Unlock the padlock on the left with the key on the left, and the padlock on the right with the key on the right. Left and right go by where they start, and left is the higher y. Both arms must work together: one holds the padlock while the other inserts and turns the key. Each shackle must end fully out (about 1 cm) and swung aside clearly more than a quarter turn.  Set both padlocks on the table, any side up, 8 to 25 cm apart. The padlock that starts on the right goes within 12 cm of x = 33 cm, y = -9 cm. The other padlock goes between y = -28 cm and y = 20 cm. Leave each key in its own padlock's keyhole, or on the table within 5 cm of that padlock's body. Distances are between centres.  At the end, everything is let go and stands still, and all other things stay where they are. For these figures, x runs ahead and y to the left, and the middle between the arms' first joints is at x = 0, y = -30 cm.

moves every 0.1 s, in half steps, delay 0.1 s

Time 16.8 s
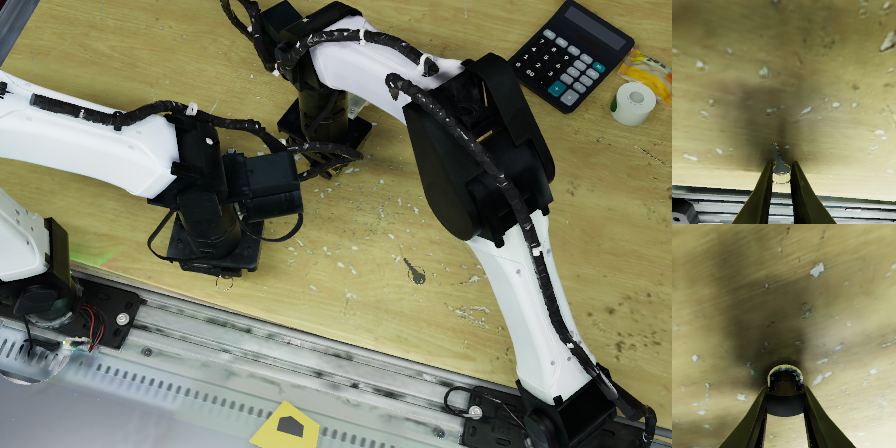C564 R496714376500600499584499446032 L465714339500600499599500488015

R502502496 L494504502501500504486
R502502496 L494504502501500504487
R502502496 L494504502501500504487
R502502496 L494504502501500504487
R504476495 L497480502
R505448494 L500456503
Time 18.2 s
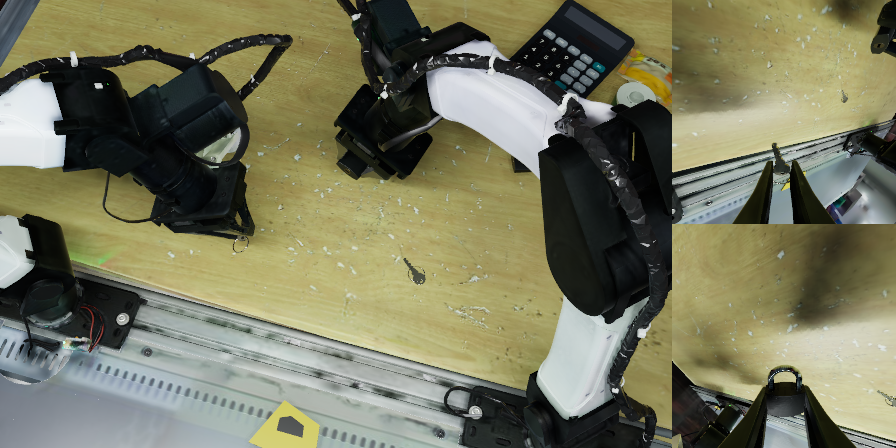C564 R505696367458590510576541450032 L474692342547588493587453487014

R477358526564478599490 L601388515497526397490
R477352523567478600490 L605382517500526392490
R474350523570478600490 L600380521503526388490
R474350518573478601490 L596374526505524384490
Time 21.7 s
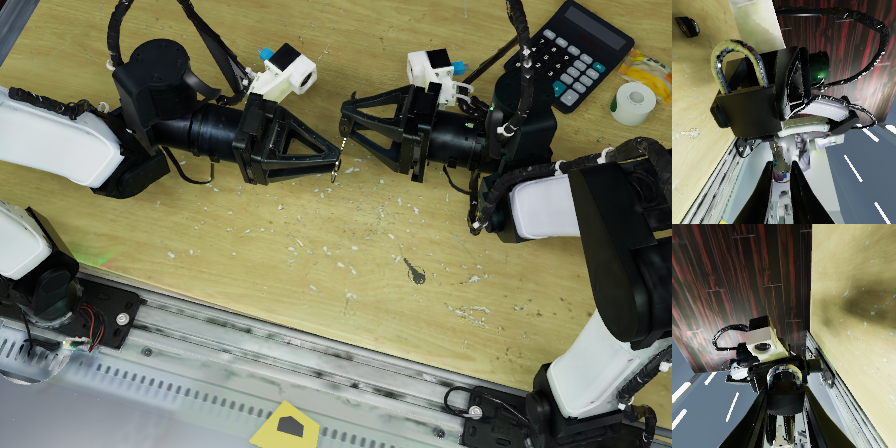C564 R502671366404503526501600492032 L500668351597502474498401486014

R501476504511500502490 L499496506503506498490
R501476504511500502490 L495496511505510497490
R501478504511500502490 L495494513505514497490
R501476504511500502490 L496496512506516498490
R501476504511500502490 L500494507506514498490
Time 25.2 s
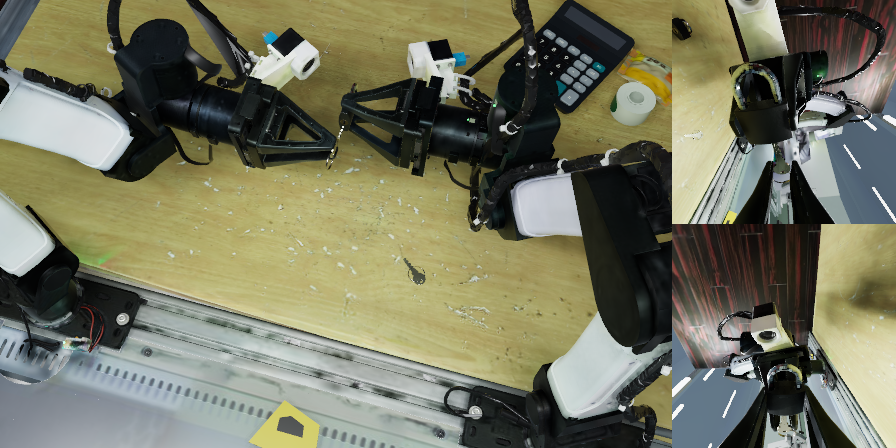C564 R502668367403501526500600496032 L499667354595501468495402483014

L507500517500486500490
L509500516500488500490
L509500513501488502490
L509500513501490502490
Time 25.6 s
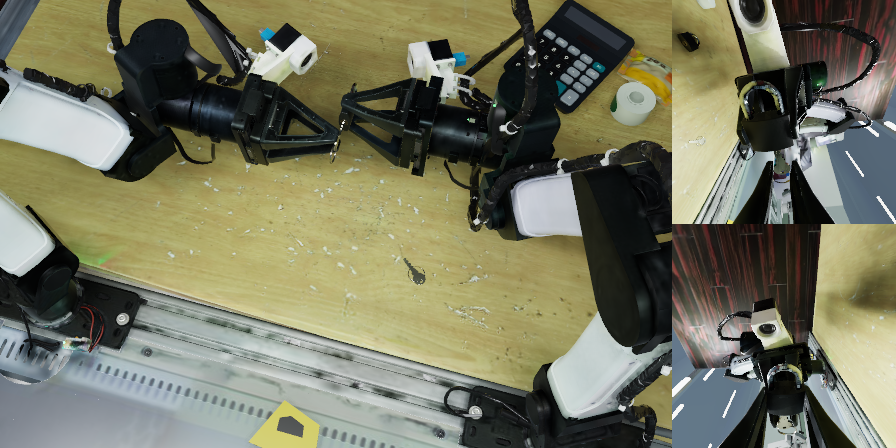C564 R502668367403501526500600497032 L500667357596501473496402483014

L511502512501490502490
L511502512500490500490
L508502511500492500490
L506502513500496500490
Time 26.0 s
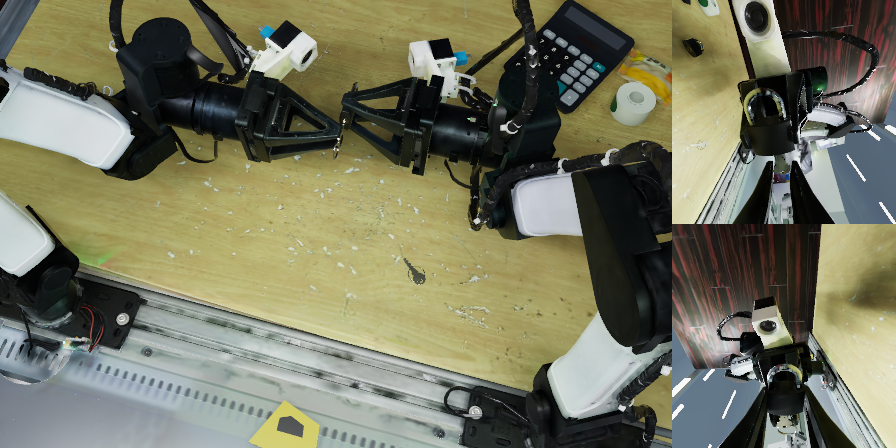C564 R502668367404501526500600497032 L500667358597501475497401483014

L505500511499500498490
L502500510497504500490
L500500507
hold
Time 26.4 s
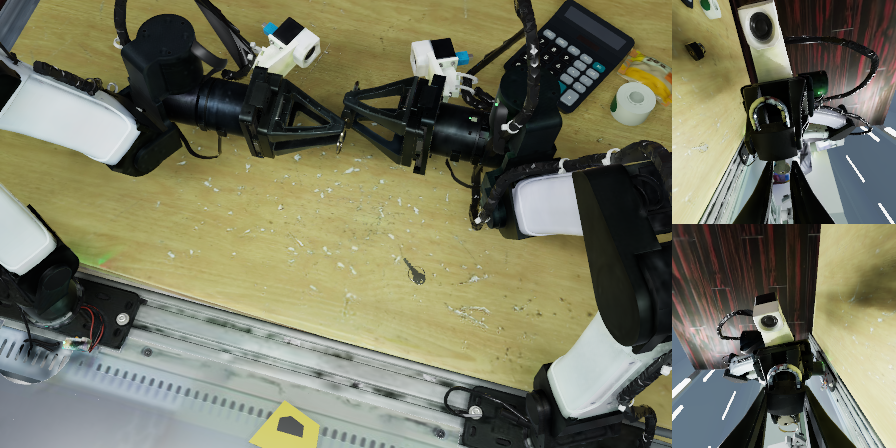C564 R502668367404501527500600497032 L501667360597501475497401484014

hold
hold
hold
R500502500498500494490 L503500500502498506490
R500502500495500486490 L504500499504498512490
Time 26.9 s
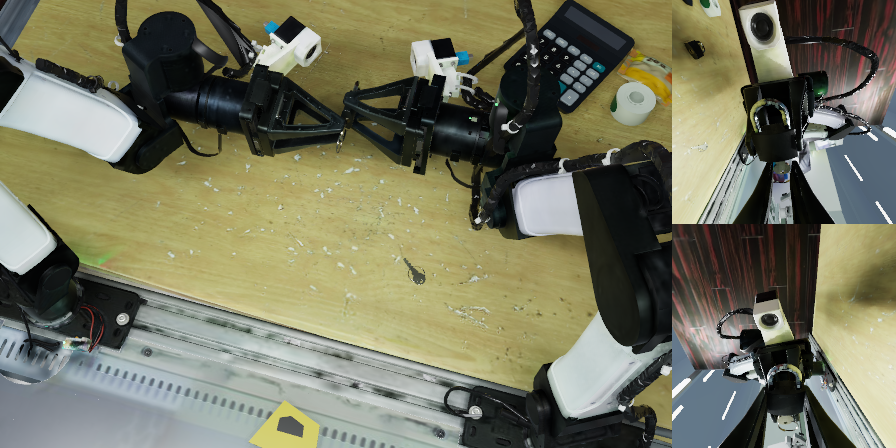C564 R502668367404502527501600497032 L501667360597501474497401485014

R500502500493500476490 L503498498506498523490
R500500500493500469490 L502498496509498530490
R499510498488500462490 L502508496510498539490
R498526497483500458490 L501522494509498545490
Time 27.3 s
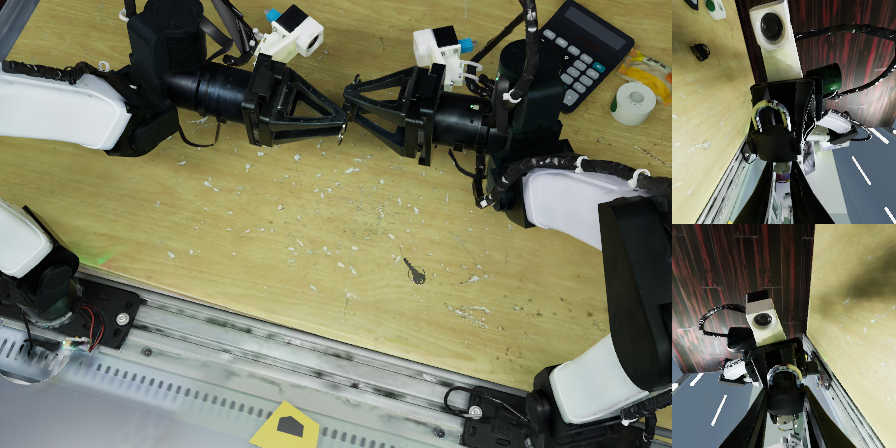C564 R503664368404510528510599497032 L502664361596509475504402481014

R497538492479500456490 L497534492507498549490
R496540483477498457490 L495538486507500549490
R495536479480496460490 L493534480506502544490
R494528477482496464490 L492526481507502541490
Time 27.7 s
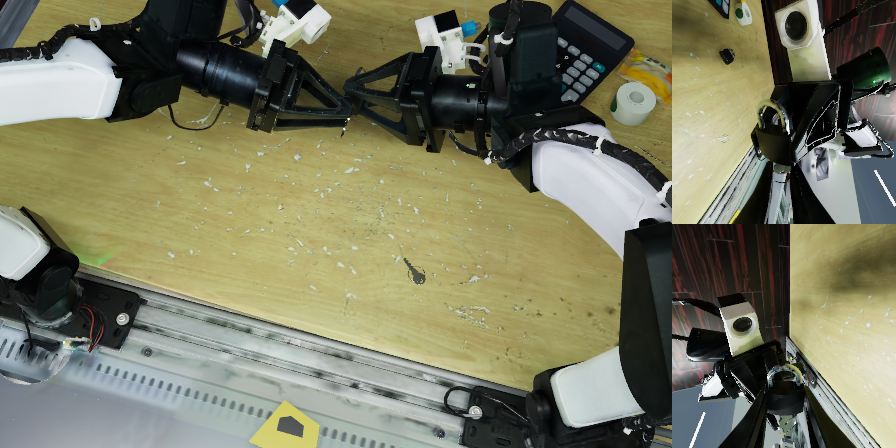C564 R504666370409530528528595490032 L503665363593528477523405477014

R492520479487496475490 L492520481506502530490
R493516480491494484490 L491518484505502518490
R495514482493494490490 L492516486502502510521
R495508486494496495490 L495510489503502508521
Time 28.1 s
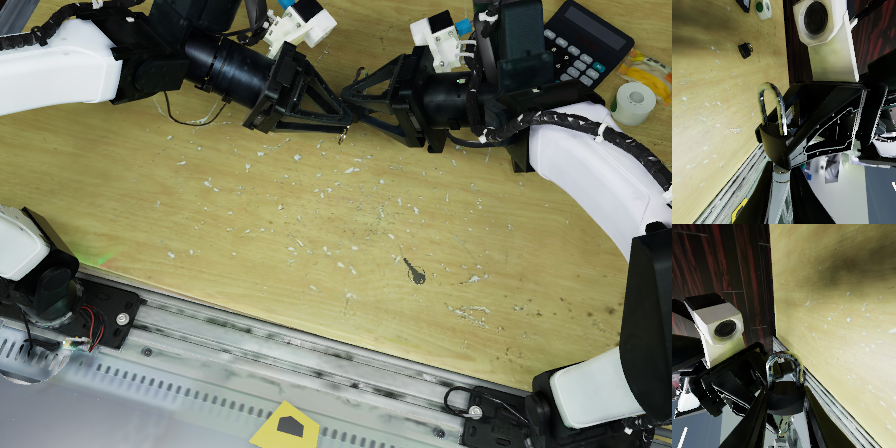C564 R503668369413542526540591487032 L502667361589540477535409476016

R495504489496496498490 L495506489503502505517
R495502493 L496504488
R495502493 L498502490
R495502493 L496500488
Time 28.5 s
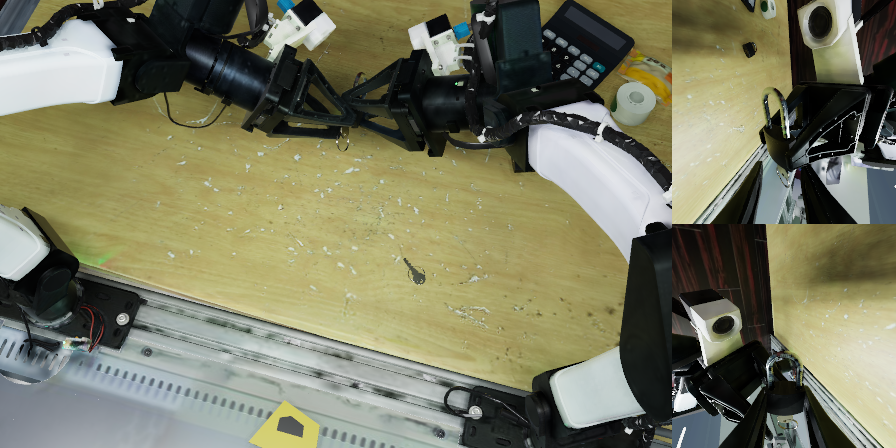C564 R503668368413543525541590486032 L502668362588542478537410476034

R495502493 L474490498485496506500
R495502493 L451480510464488511500
R495502493495498493490 L454462525469490515485
R495502493493498490490 L466446528480496517485
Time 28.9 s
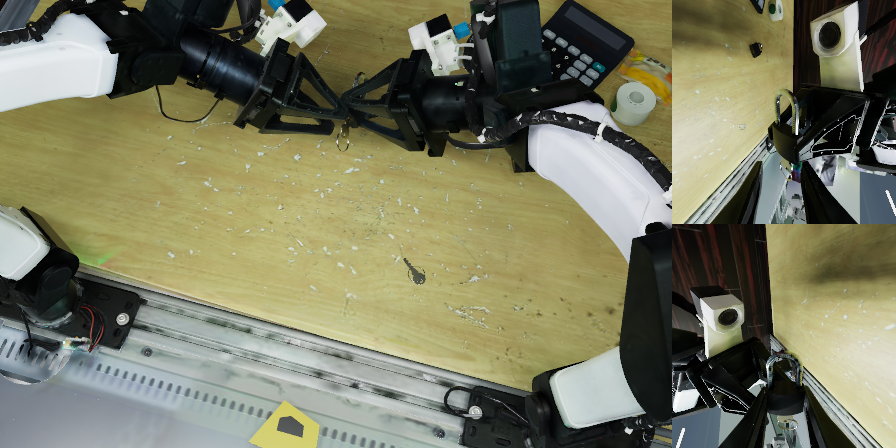C564 R503669368414544525541590486032 L499667365588543479540410484031

R498500497494498487490 L502450530491504519473
R502504499493500483490 L526476533492508523481
R503512498492502481490 L538514527491508526495
R503518498490502482490 L540534523494506526500
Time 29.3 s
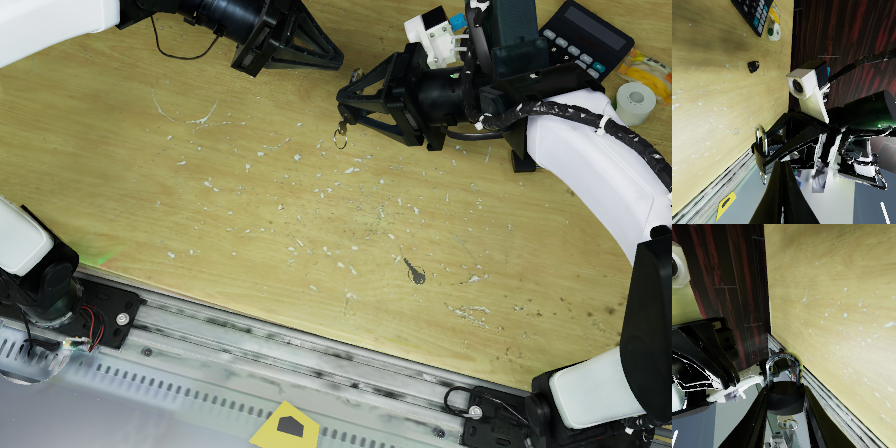C564 R502666367415548524546588487032 L501656375586547481545412488000

R503524498490502485490 L534548503495506521500
R504522499490502490490 L531552488498506514500
R503520500493500493490 L520546479499504508500
R500516500492500496490 L515538482
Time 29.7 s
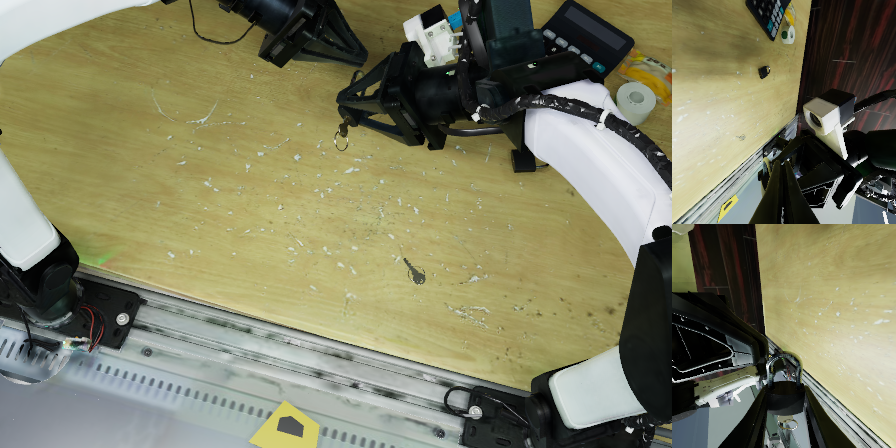C564 R503667367418553523550585485032 L507662379582553479552415489000

R500514503495500496490 L507530485
R500512503 L502524486
R500510503 L501520484496502505500
R500510503 L499522481496504505500
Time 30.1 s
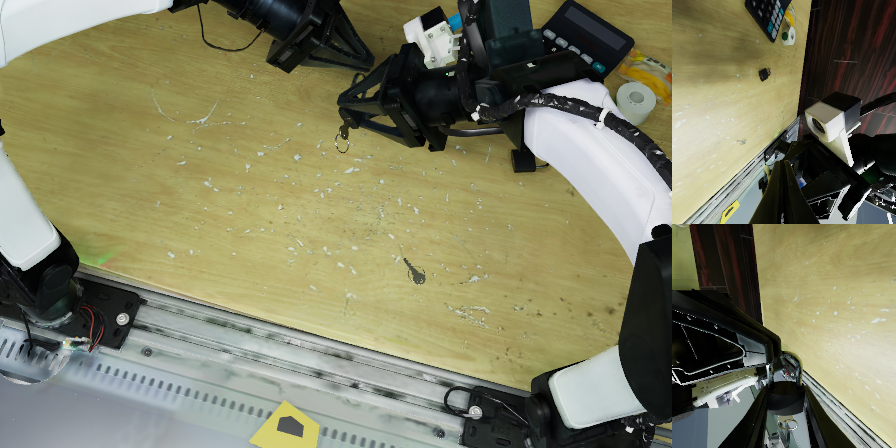C564 R503667367419553523551585485032 L509664379582553480552415488000

R500510503 L499522481495504506500
R500510503 L499522481495504506500
R500510503 L499522481496504505500
R498508501 L498520480496504505500
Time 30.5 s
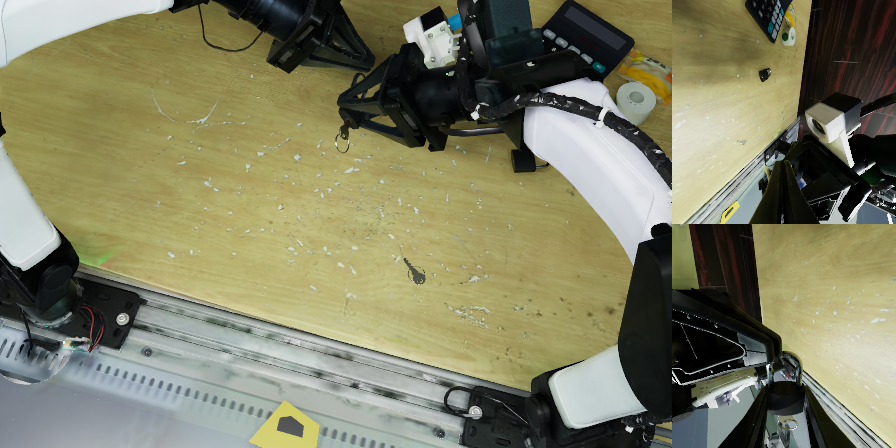C564 R503668367419554523551584484032 L509664379582553480552415488000

R500506500 L498518480496504505500
L498520480496504505500
L498520480496504505500
L498518480496504505500
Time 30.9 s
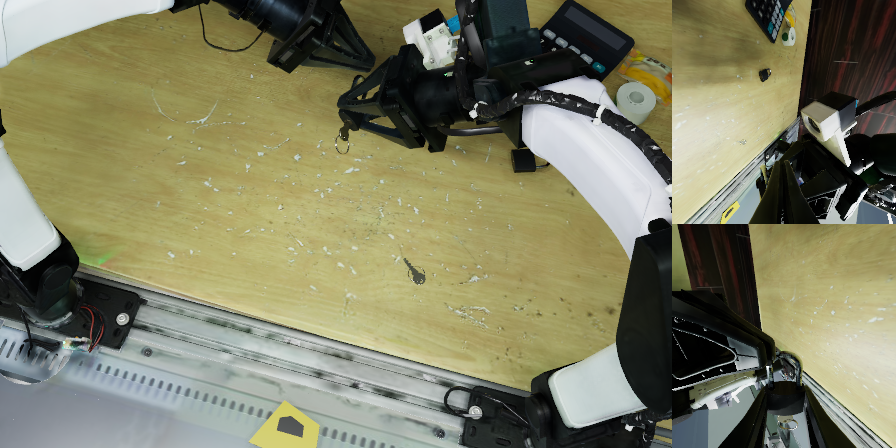C564 R503669367419555522552584483032 L509664379582553480552415488000

L498520480496504505500
L498520480496504505500
L498520480496504505500
L496520481496504505500
L496520481495504506500
L497516482496504505500
L497512485496502505500
L497512485
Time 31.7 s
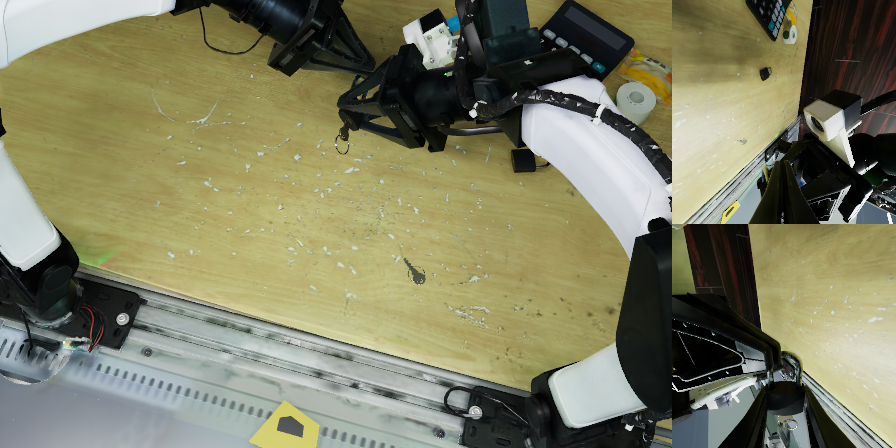C564 R503669367419555522552584483032 L509665379582554480552416488000

L497512485
L495512486
L495512486
L495512489
L495512489
L495512489
L495512489
L495512489
L495512489
L496510491
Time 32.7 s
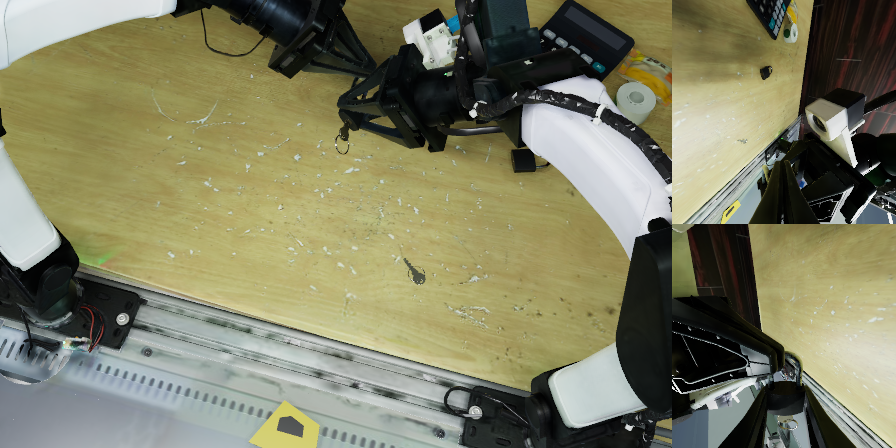C564 R503669367419555522552584483032 L509665378581554479553416488000

L495506493
L498502497
hold
hold
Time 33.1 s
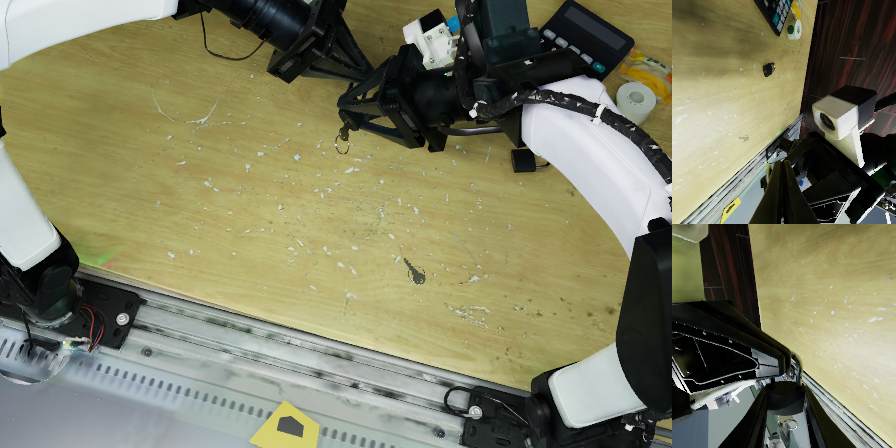C564 R503669367419555522552584483032 L509667377581555478554417489000

hold
L491504501
L483510504
L475514506
L470512506
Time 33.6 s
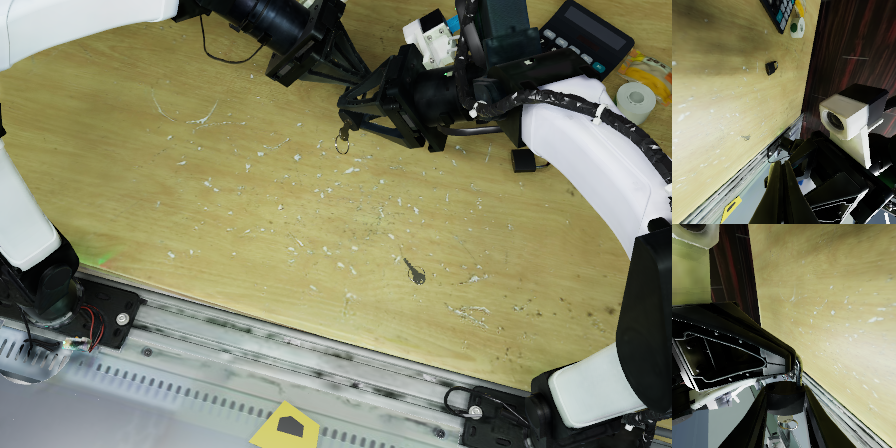C564 R503669367419555522552584483032 L508668376580556477555417490000

L471514511504502495500
L473512507503502493500
L491510501504504492500
L509506499506504488500
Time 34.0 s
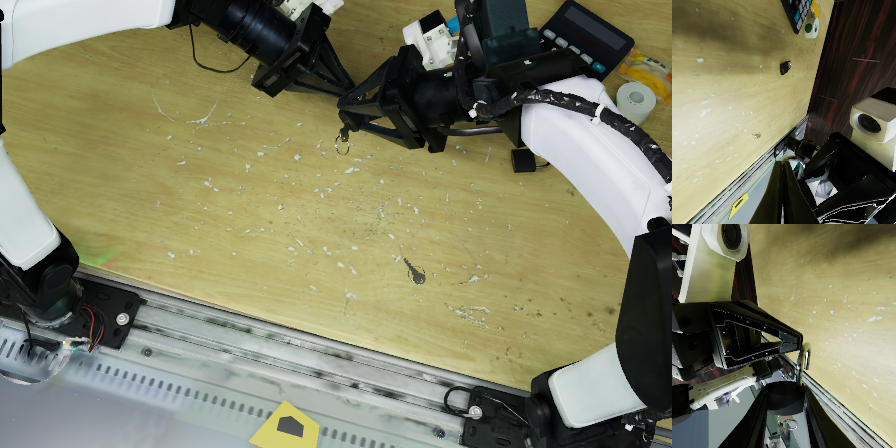C564 R503669367419555522552583483032 L503675377578558477558419492000

L526498499508504487500
L535496498508504487500
L532490500506502491500
L524492503503502493500
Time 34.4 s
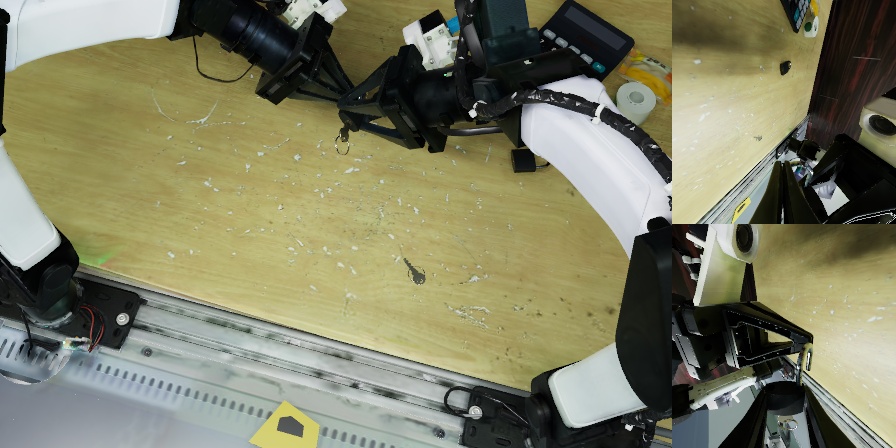C564 R503669367419555522552583483032 L505676376579556477556418490000

L490486514
L462478522
L442468518523518494500
L430458512545538491500
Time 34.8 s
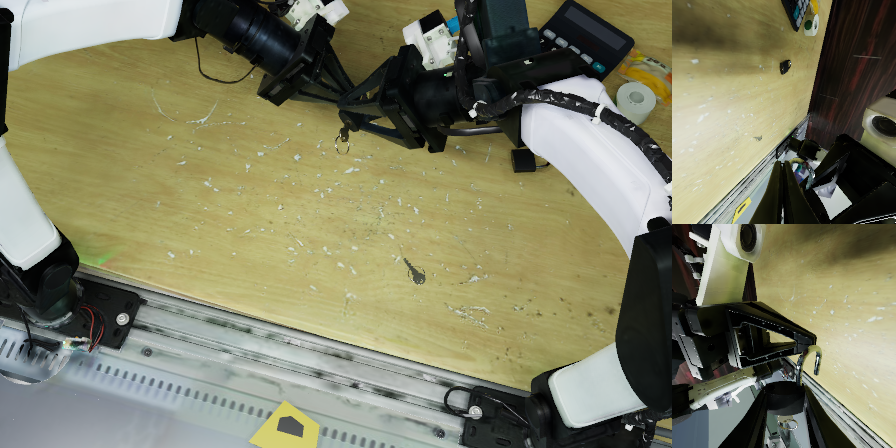C564 R503669367419555522552583483032 L504677377579557477556418490000

L425448491564558487500
L422442476573568486500
R516516501493500476490 L419454457576572486500
R533536502487500450490 L418466445576574486500
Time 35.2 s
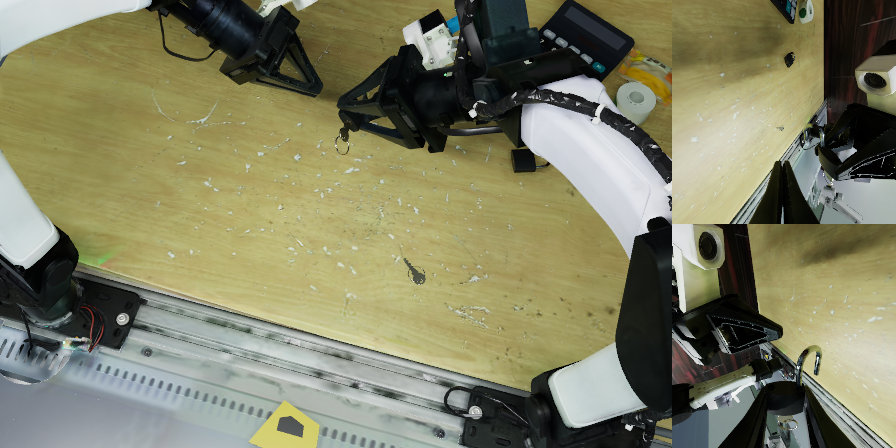C564 R503669367420555522553583483032 L492674378574562475549424457000

R540568509478500427490 L430484434577574488536
R545606505469500414490 L439500426576572491536
R526642509461502405490 L458522415574570495523
R509654513461504403490 L477530411575570496500
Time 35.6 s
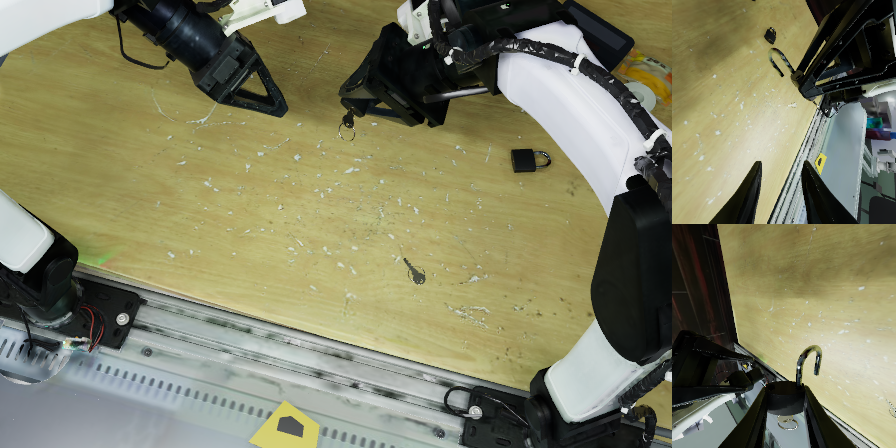C564 R504673373438576519574564481032 L483672369569568474524445420036

R485650520465504405490 L505536409577568495500
R474640523469506410490 L525538417579564491500
R478630520474510421490 L549540424580562488500
R486626512476512427490 L570542432580558486500
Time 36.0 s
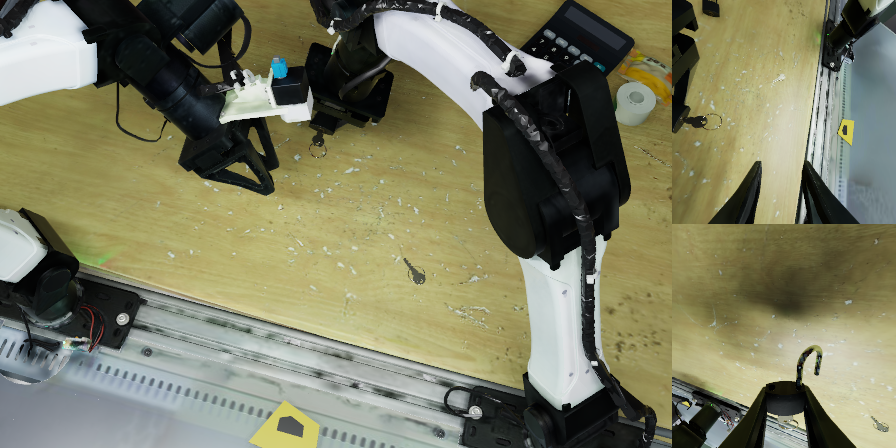C564 R494695381473596506594527479032 L482679349558576472488475404036

R513606494480512443490 L588540441581554483500
R529584485484512460490 L600538447579550481500
R545554474485510471490 L607532462579548481500
R541536479490508478490 L608530469578548479500
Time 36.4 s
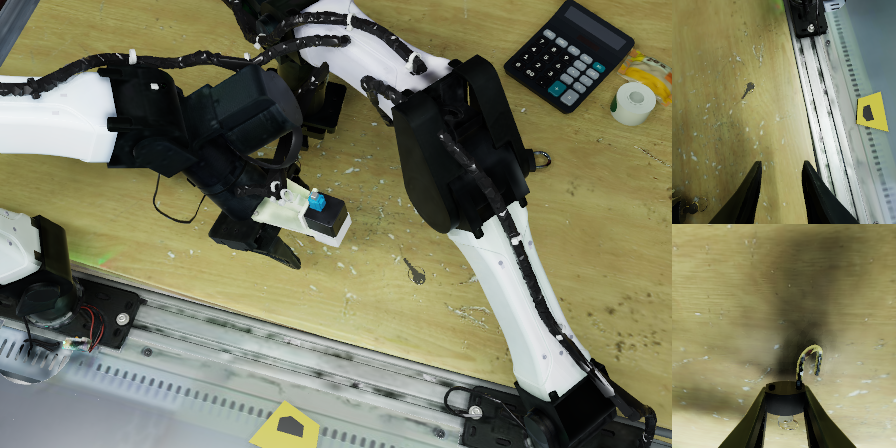C564 R487710384492600502597508477032 L492689332552583480452509413036

R538532478489508481490 L591514488573544478500
R537532476487508482490 L582494502566542476500
R537532476487506482490 L567474512551532475500
R537532476487506482490 L555466515540524477500
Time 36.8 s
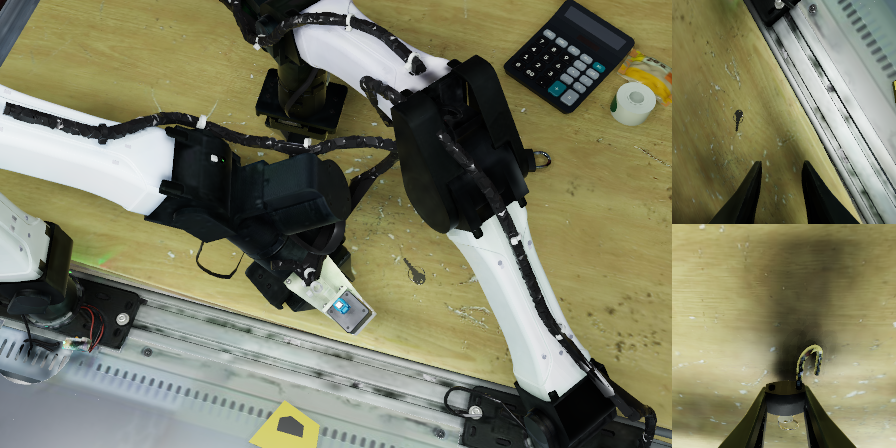C564 R488710384494600503597507476032 L501697326549587493431534436036

R539532475487506482490 L542466515526514482500
R539532475487506482490 L535470512516508484500
R539532475487506482490 L533470509510504486500
R538532474487506482490 L529472507505502487500
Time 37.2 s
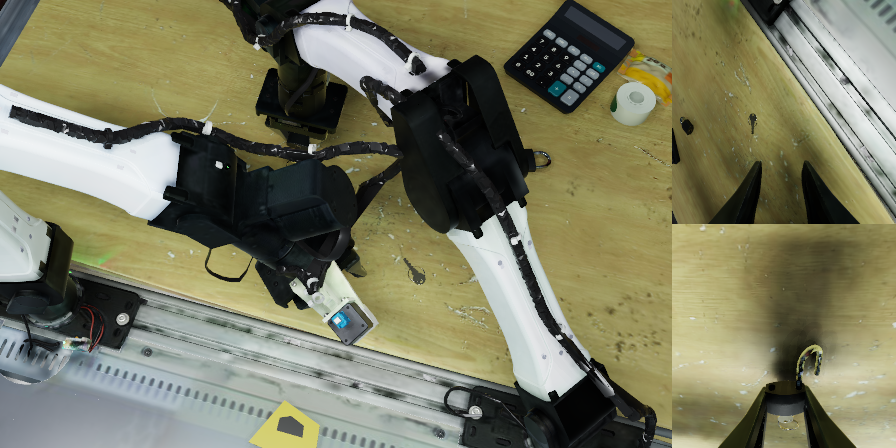C564 R488710385494600503597507476032 L503696328552585499428544447036

R539532475486506483490 L528474505504500488500
R533528477487504485490 L528474505502500489500
R528524478488504486490 L528474505502500489500
R526524477489504488490 L528474505502500489500
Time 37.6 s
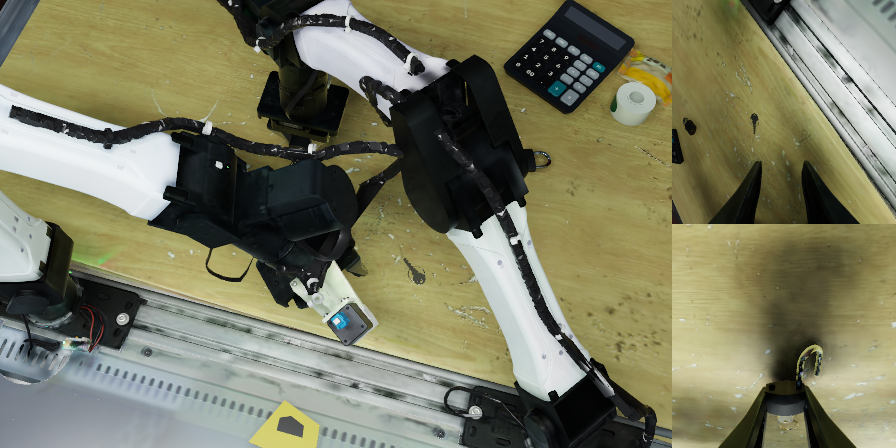C564 R489711384495600503597505475032 L503696328553585500427545448036

R528522478489504488490 L527474503502500489500
R528522478489504488490 L527474503502500489500
R527520479489504488490 L528474505502498489500
R525518480491504487490 L528474505502498489500
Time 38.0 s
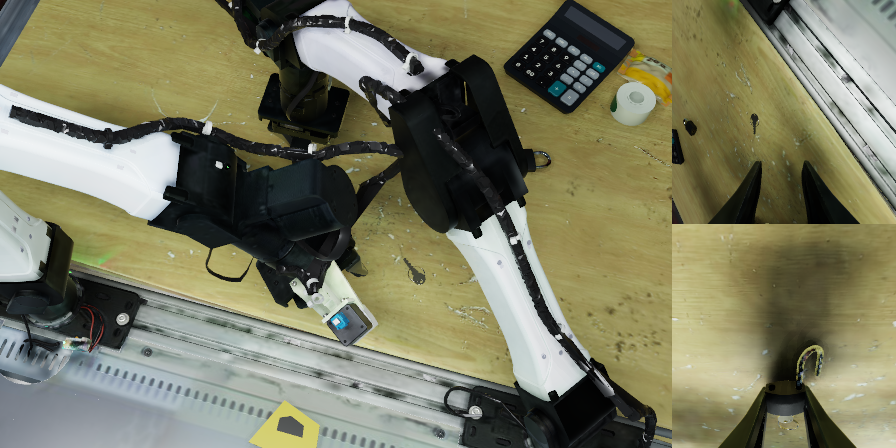C564 R489712384496600502597505475032 L503696328553585500427545448036

R525518480491504487490 L528474505502498489500
R525518480492504489490 L527474503502500489500
R526518482490504490490 L527474503502500489500
R526518482490504490490 L524478503500500490500
R525516480490504490490 L519482503501500492500
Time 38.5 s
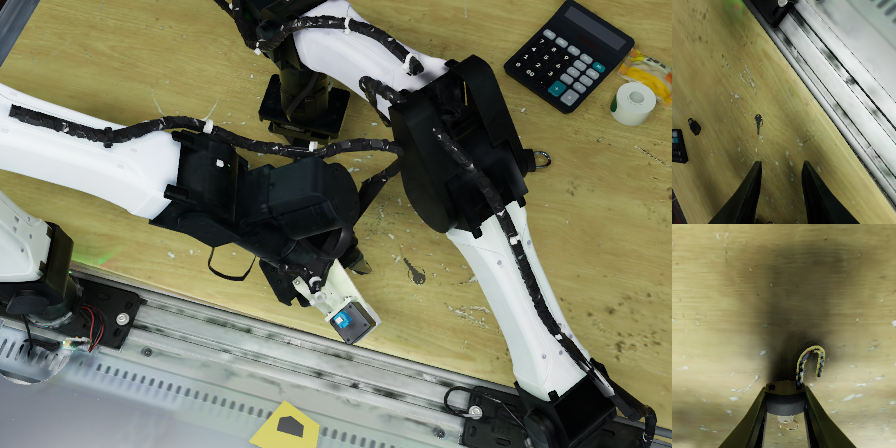C564 R489712384496600502597504475032 L504695328554584500428546448036

R522516480490502490490 L518484502500500493500
R522516480490502490490 L518484502500500493500
R525516480490502490490 L518482502500498493500
R523516481490504490490 L518482502500498493500
R523516481490502490490 L518482502501500492500
R522516480490502490490 L517484503500500493500
R523516481490502490490 L517484503500500493500
R523516481490502490490 L516484501500500493500
R523522481490502490490 L517484500500500493500
R523528481490502490490 L517484500500500493500
R523528481490502490490 L516484501500500493500
R524526478490502490490 L516484501500500493500
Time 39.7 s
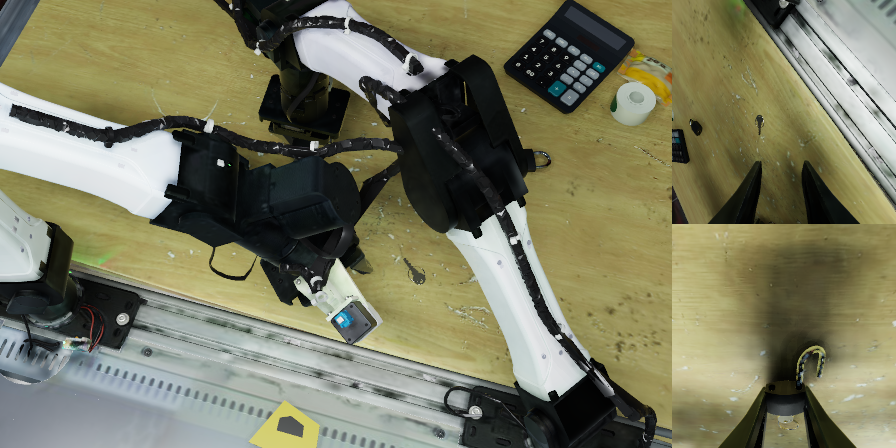C564 R489712384496600502597504475032 L505695328554584500428546448036

R522524480490502490525 L516484501500500493500
R522522480490502490525 L516484501500500493500
R523520481490502490522 L517484503500500493500
R523520481490502490500 L516486501500500493500
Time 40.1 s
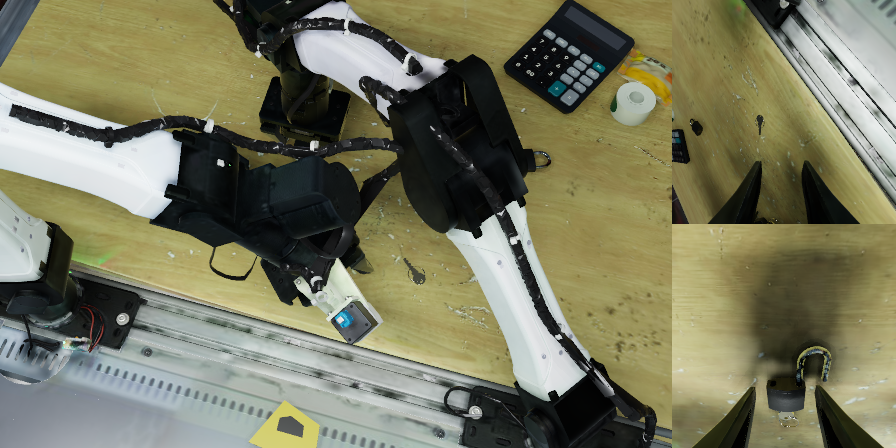C564 R489713383496600502597504475055 L505695328554584500428547448036

R523520481490502490500 L513488501
R523520481490502490500 L509494499
R523500481490502490500 L507494500
R521478481490502490500 L507494500
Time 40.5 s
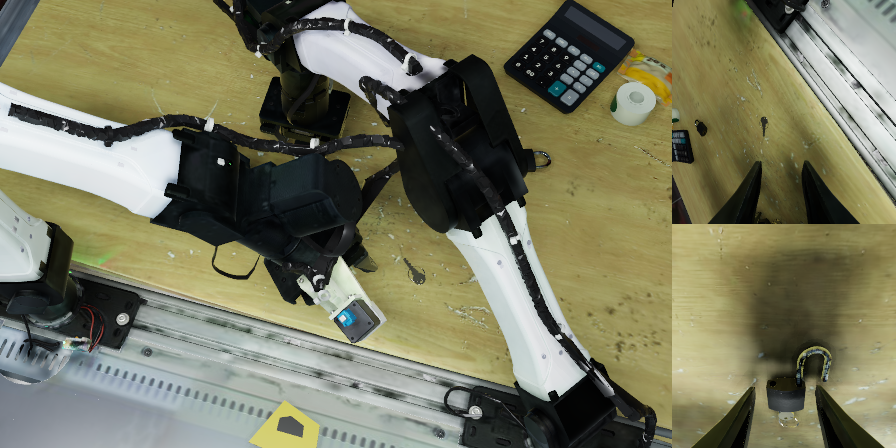C564 R489713383497600502597504475056 L506694328556583500429548449036

R519458485493502490500 L506494501
R513440491495502493500 L506496501
R536434492497528495500 L506494501
R562432488494556495500 L506494498
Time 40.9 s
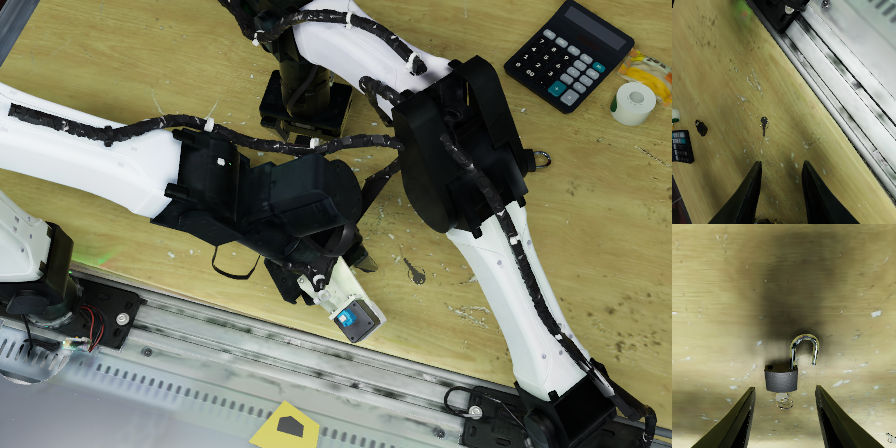C564 R490708383498600500597502474056 L506694328556583500429548449036

R610440487494572495500 L506494498
R643436488498578497500 L506494498
R661444490502576499500 L509490503500500510500
R653456498507570500500 L515486507502500523500
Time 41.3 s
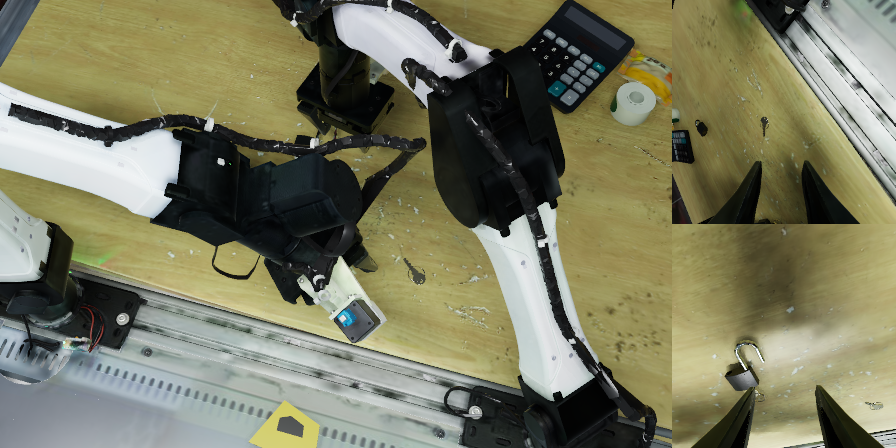C564 R506703380502600495584496445056 L506693328556583500429548449036

R645474501507562500500 L541502520502500548500
R641486499507556500500 L553528531501502568500
R643494498507556500500 L555572544501502585500
R645496499507556500500 L539602549499502593500
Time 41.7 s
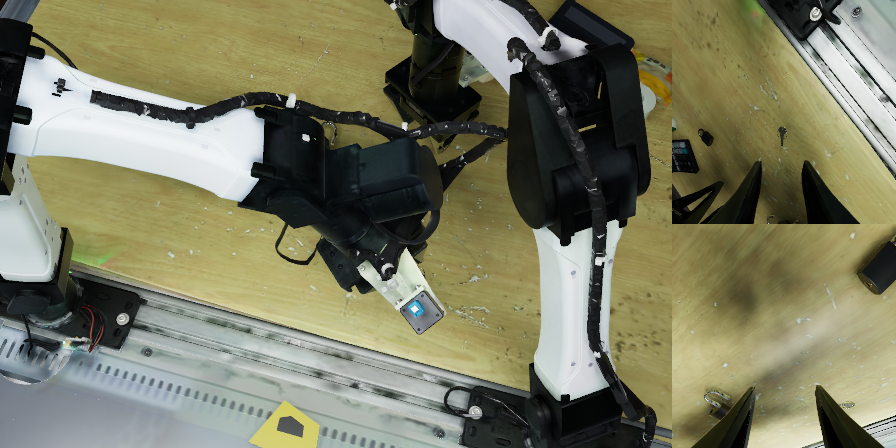C564 R531701380500600495561496421056 L521692331541591501422536450036

R642500501507558500500 L500606534498502582500
R639506500507562500500 L470596521497502566500
R614514496506562498500 L444562507496502547500
R590520496506560498500 L449536504496502529500
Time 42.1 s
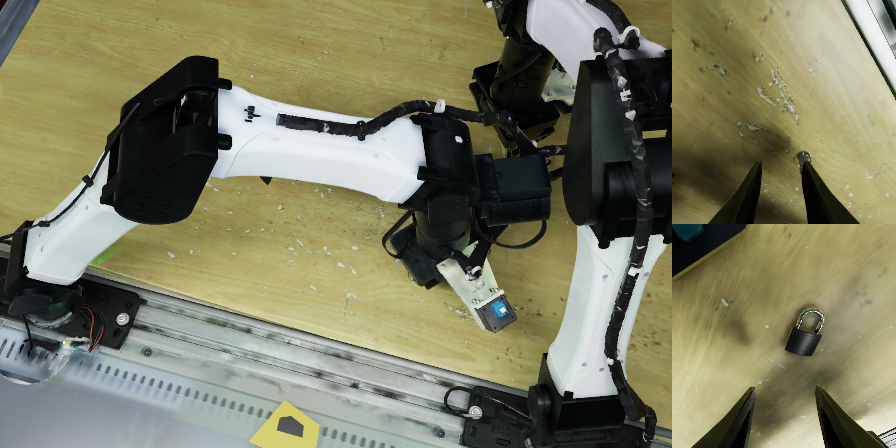C564 R555705379499600495532496405056 L531708336511599502414510450036

R552516498506546498500 L460516506498500518500
R527512501506532498500 L467512506498498514500
R511502502504520499500 L467512506498498514500
R506496498503512498500 L467512506498498514500
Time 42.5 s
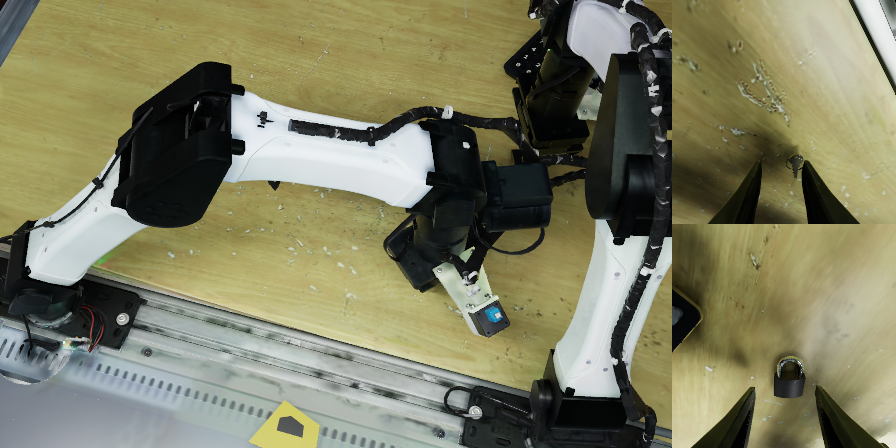C564 R564709379499600497510497401056 L529710336507600502413507451036

R502494496502506499500 L467512506498498514500
R503494493 L467512506498498514500
R503494491 L467512506498498514500
R502492489 L469512505498498514500
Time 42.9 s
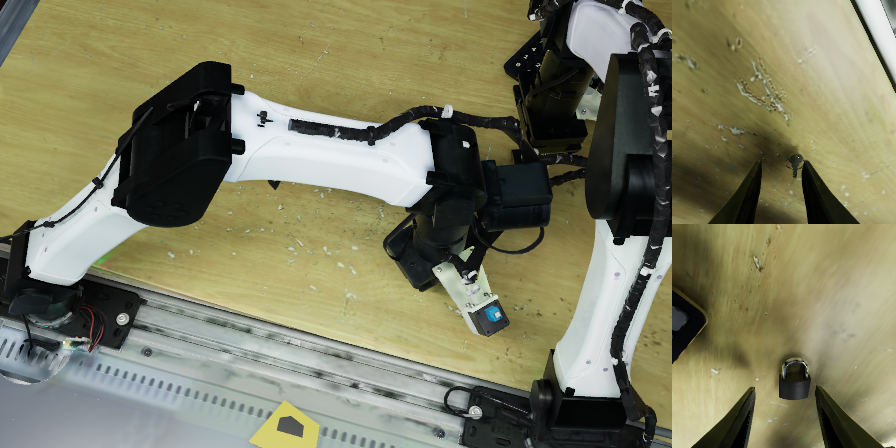C564 R564709380499600499508499400056 L529710337506600502413506451036

R502494489 L476510500498500511500
R502494489 L486506498497500507500
R502494489 L491506497
R502494489 L492506496
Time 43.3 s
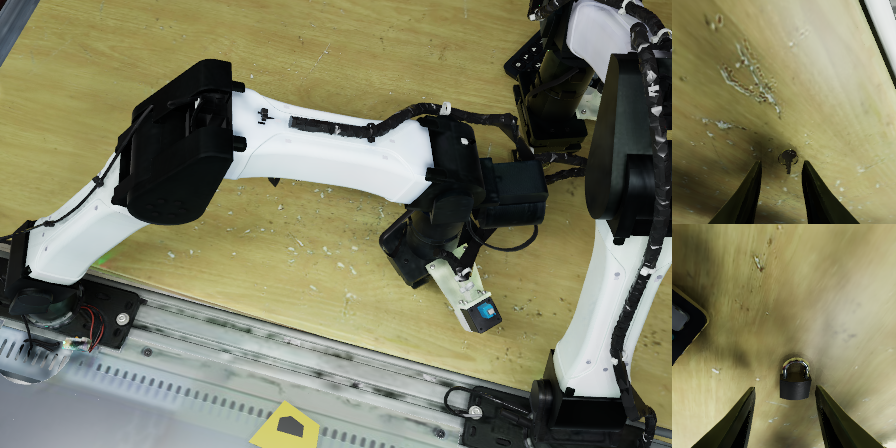C564 R564709381499600499508499400056 L526711337502600501413503450036

R502494489 L492504496
R502492489 L493504497
R502492489 L493506497
R503492491 L493504497
R501490492 L493504497
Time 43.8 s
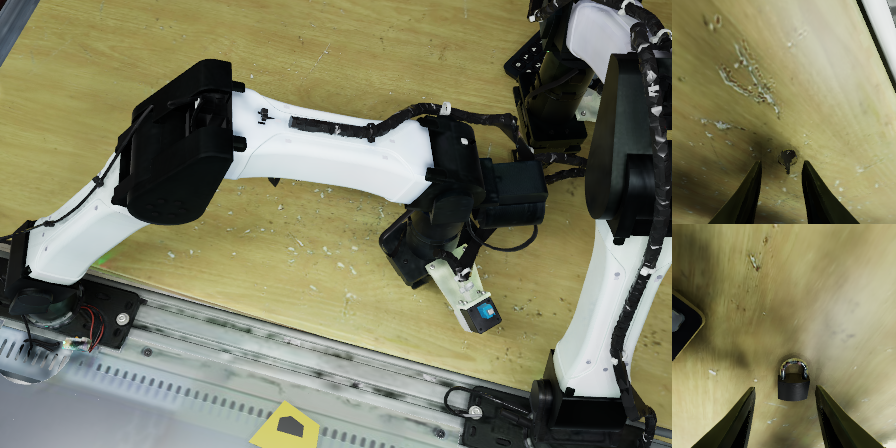C564 R564710380499600499507499400056 L526711337502600501413502450036

R503490493 L493506497
R503490493 L493504497
R503490493 L493504497
R503490493 L493506497
R503490493 L493504497
R503490493 L493506497
R503490493 L493506497
R503490493 L493504497
R503490493 L493504497
R503492493 L493504497
R501498494 L493504497
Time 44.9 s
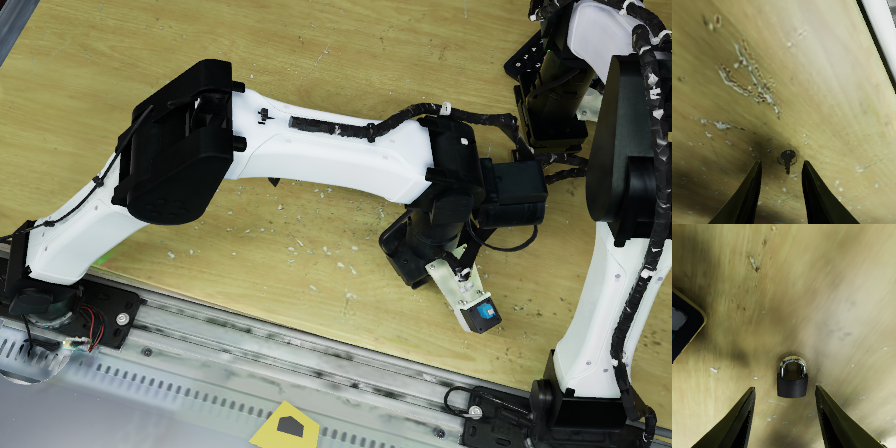C564 R564708380499600499507499400056 L526711337502600501413502450036

R501502494 L493504497
R500502497 L493504497
R502502499 L494504499
L497504500
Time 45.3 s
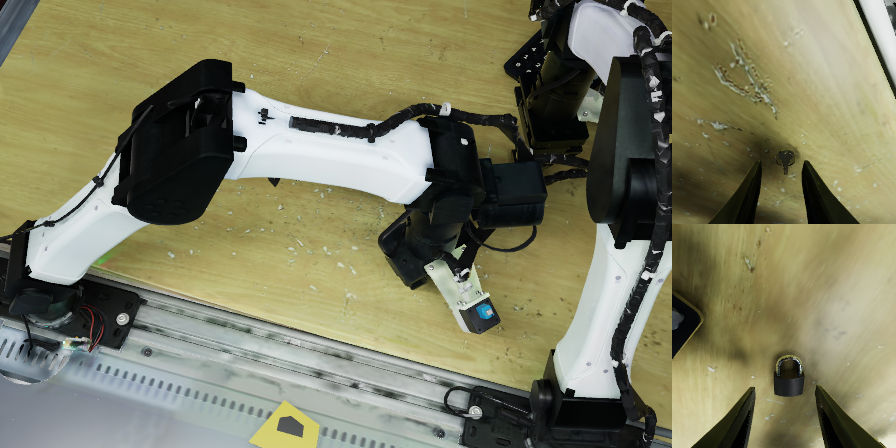C564 R564708379499600498507498400056 L526711337501600501413501450036

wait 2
R491508497500502500500 L492506503500504503500
R478516493500504500500 L488512504501510504500
R479514495 L488514504500508507500
R485508503 L494514502501506504500
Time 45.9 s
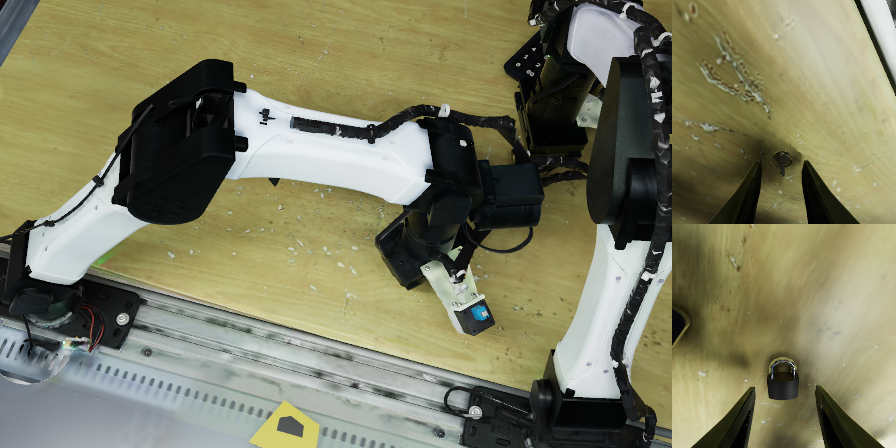C564 R564710377499600496505496400056 L524712337499600500412499452036

R489500512 L498514501
R492498513 L501516502500502503500
R492498510 L501518502
R492498510 L501518502501500504500
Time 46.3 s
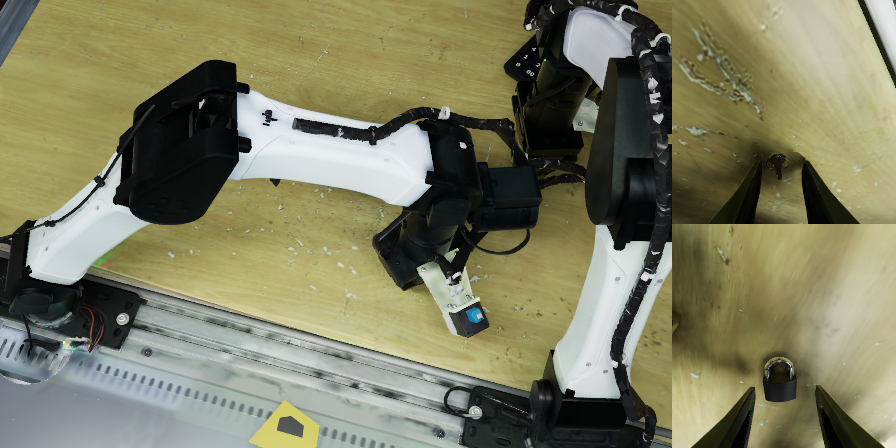C564 R563710377499600496503496400056 L523713337497600500412498453036

R492510510 L501516502
R492524510 L501516502
R492536510 L500520500501500504500
R492542510 L500524500
